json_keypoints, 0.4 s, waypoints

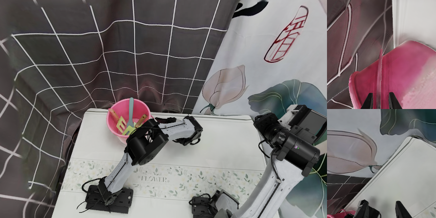R 255 -319 348, 74 -2 -67, -49 -69 -53, 34. L 340 62 121, 58 74 -33, -62 14 -77, 21. Camera -86 5 913, 53 3 -85, 10 -99 2
{"right": {"points": [166.2, -316.8, 428.9, 268.6, -300.1, 362.9, 241.8, -337.6, 334.1]}, "left": {"points": [270.1, -26.8, 160.6, 327.0, 65.2, 104.8, 352.5, 59.6, 136.6]}}

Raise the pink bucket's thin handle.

{"right": {"points": [166.1, -315.7, 428.2, 268.8, -299.5, 362.3, 241.4, -337.0, 333.3]}, "left": {"points": [287.2, -9.7, 154.6, 343.4, 82.7, 98.8, 368.6, 77.6, 130.6]}}
